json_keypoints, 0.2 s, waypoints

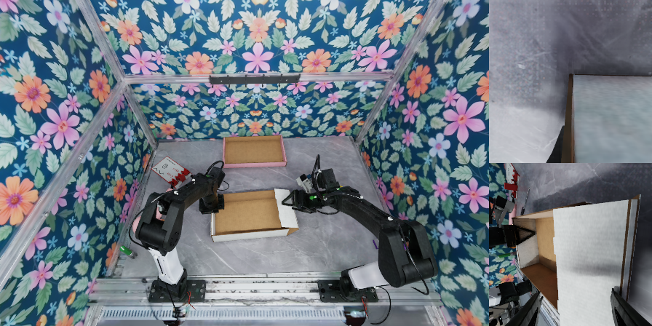R 291 -122 111, 16 73 -67, 5 -68 -73, 69. L 301 200 25, 1 0 -100, 11 -99 0, 10. Camera -107 50 910, 61 1 -79, 0 -100 -2
{"right": {"points": [271.7, -209.2, 190.8, 288.2, -91.4, 143.5, 293.0, -152.2, 78.2]}, "left": {"points": [300.3, 200.5, 144.8, 303.1, 185.4, 24.8, 299.9, 215.5, 24.7]}}

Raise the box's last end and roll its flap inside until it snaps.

{"right": {"points": [270.7, -188.9, 166.6, 285.4, -72.2, 115.5, 290.6, -135.6, 51.7]}, "left": {"points": [299.3, 198.2, 132.8, 302.2, 188.8, 12.7, 300.2, 208.7, 12.8]}}
